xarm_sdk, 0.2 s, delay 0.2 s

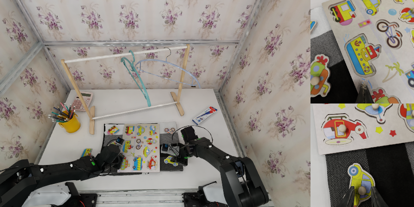R 197 -166 33, 9 49 -87, 99 -17 0, 27. L 219 115 32, 60 -28 -75, -43 -90 -1, 0. Camera -134 -65 875, 65 -1 -76, -1 -100 1
right.set_servo_cartesian([197.1, -166.3, 33.1, 180.0, -30.0, 80.3])
right.set_gripper_position(247)
left.set_servo_cartesian([219.0, 114.9, 31.7, -179.5, -41.2, -26.0])
left.set_gripper_position(0)

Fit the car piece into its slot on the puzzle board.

right.set_servo_cartesian([193.9, -167.0, 25.4, 181.4, -29.4, 79.6])
right.set_gripper_position(256)
left.set_servo_cartesian([221.4, 111.4, 30.0, -179.2, -40.6, -26.2])
